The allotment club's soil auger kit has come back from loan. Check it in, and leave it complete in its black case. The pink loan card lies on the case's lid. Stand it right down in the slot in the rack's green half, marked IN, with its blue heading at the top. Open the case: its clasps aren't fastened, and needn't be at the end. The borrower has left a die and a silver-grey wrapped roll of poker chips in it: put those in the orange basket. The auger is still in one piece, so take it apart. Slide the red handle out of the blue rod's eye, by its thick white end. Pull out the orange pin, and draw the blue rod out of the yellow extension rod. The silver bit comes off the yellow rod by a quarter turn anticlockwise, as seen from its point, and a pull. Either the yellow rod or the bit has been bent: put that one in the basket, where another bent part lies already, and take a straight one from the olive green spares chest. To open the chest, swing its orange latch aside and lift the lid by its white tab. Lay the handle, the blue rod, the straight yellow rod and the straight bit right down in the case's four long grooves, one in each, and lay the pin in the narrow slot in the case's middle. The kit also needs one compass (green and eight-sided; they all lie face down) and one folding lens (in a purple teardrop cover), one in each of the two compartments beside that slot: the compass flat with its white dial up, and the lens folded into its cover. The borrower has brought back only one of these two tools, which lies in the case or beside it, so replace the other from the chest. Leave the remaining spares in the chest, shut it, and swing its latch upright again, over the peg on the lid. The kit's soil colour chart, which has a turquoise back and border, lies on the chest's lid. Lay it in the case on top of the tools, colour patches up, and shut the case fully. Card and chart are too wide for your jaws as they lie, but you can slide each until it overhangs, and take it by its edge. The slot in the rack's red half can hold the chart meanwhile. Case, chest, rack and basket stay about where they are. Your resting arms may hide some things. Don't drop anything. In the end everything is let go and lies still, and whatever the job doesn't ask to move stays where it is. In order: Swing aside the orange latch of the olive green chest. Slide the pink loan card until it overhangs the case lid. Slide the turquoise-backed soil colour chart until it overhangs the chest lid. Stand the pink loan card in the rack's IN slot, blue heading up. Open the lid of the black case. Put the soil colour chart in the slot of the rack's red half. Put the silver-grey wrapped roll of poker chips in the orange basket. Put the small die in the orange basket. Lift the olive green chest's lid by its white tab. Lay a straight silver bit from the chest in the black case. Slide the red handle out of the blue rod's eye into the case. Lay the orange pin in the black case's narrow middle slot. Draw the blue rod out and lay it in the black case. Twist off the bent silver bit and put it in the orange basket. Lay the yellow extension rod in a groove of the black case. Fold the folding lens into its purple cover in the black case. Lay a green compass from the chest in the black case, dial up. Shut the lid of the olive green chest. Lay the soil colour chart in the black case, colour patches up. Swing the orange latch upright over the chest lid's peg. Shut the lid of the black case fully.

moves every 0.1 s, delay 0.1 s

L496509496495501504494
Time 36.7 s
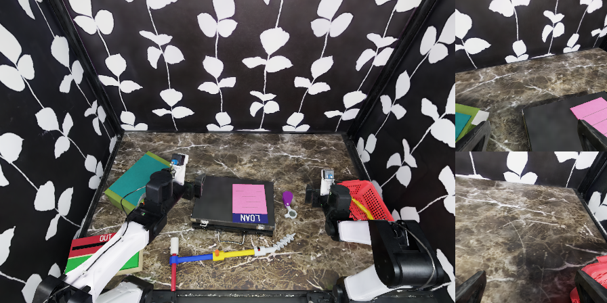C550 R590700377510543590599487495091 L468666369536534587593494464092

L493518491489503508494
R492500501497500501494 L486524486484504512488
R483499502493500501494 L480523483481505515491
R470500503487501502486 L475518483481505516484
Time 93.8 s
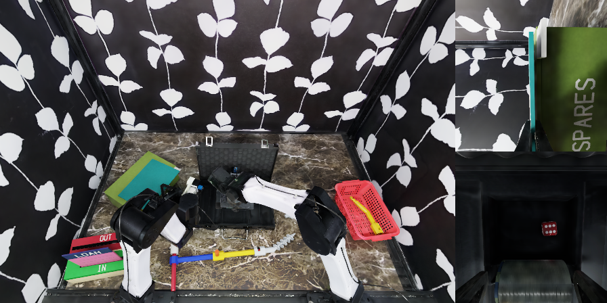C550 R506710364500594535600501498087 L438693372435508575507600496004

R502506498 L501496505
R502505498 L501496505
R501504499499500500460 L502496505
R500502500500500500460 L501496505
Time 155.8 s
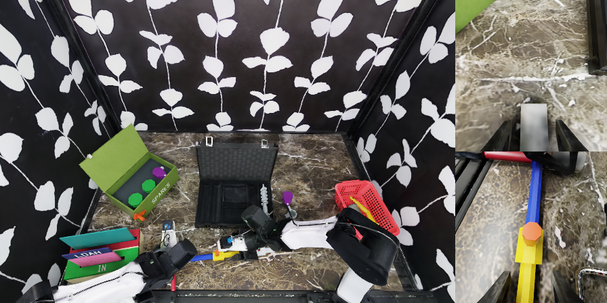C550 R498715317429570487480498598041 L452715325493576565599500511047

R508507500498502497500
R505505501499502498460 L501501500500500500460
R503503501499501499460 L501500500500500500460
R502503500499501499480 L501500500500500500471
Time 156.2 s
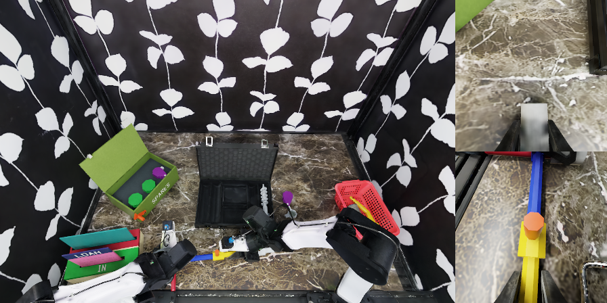C550 R499716317430570487482500598016 L451716325493575565599500511026

R502503500500500499485 L501500500500501499475
R502503500500500499485 L501499500500501499475
R502503499500500499485 L501500500500501500475
R502503500
R502503500
R502503500
R502503499
R502502500
R502503500
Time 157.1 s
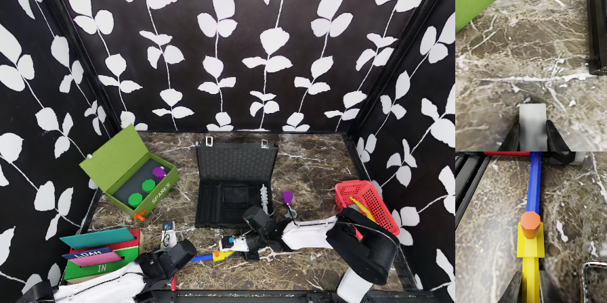C550 R499716317430570487482500598016 L451716325493575565599500511026

R502503499
R502502500
R502502500
R502502499
R502502499
R502502499
R502502500
R502502500 L500500503
R502502500 L499499507
R502502499 L501498516501502499490
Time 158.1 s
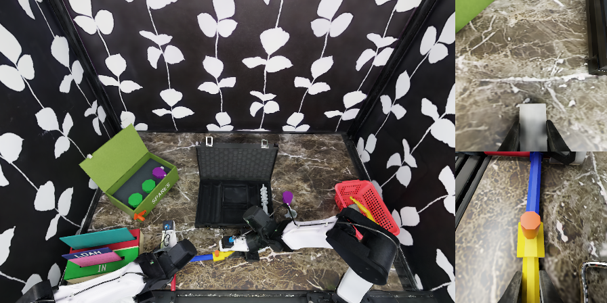C550 R499716317430570487482500598016 L451716325494575565599499510026

R502502499 L505496523501504499490
R502502500 L507495529502506499490
R502502500 L509493533503507499490
R502502500 L507492533503506499490
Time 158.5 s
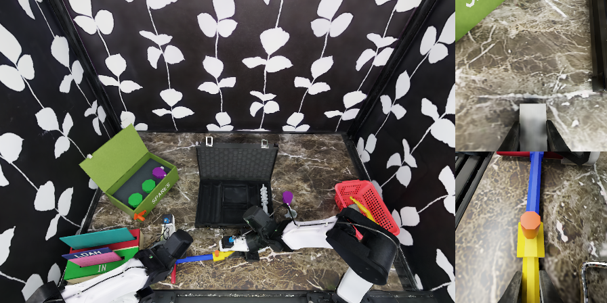C550 R499716317430570487482500598016 L451716333494575566599498511026

R502502499 L506492533503505499490
R502502499 L505492533502504499490
R502502500 L503493532501503500490
R502502499 L502495531501503500490
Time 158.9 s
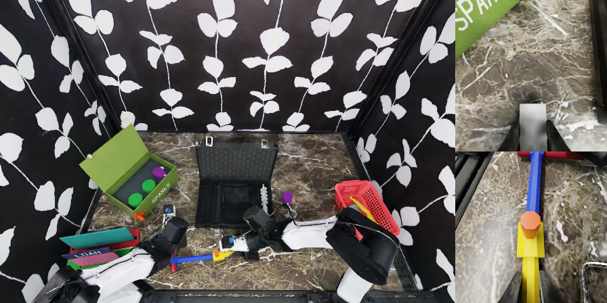C550 R499716317430570487482500598016 L450716341494575566600500510026

R502502499 L502495530501503500490
R502502499 L502495530
R502502499 L501495530
R502502499 L500496530500502500490
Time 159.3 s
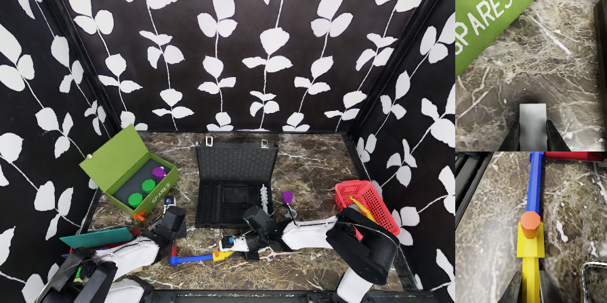C550 R499716317430570487482500598016 L449716348494575566600500510026

R502502499 L499498529499502500490
R501502499 L499494528
R502502499 L499490526499501499490
R501502499 L500475519499501500490
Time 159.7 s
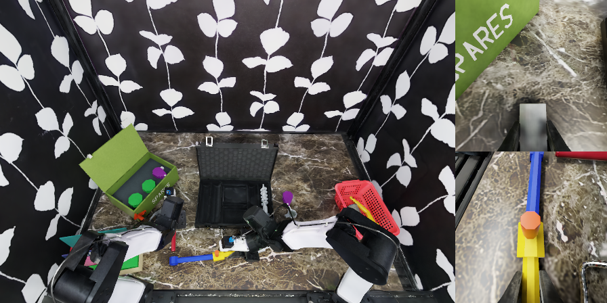C550 R499716317430570487482500598016 L448716356493576565600501510026

R501502499 L501461514499500500490
R501502499 L511449517501501501490
R501502499 L520443520503502502490
R501502499 L528457524504503504490
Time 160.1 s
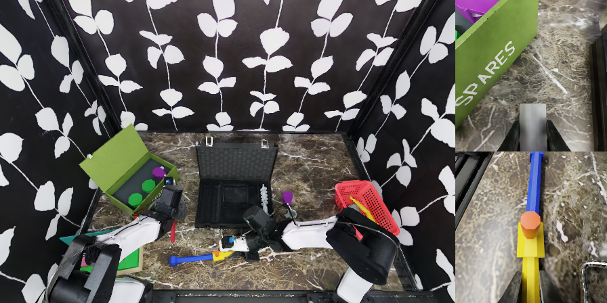C550 R499716317430570487482500598016 L449705362493576565600501509026

R501502499 L532471523505504506490
R501502499 L531484524505502507490
R501501499 L522489520505500505490
L525487525508500504490
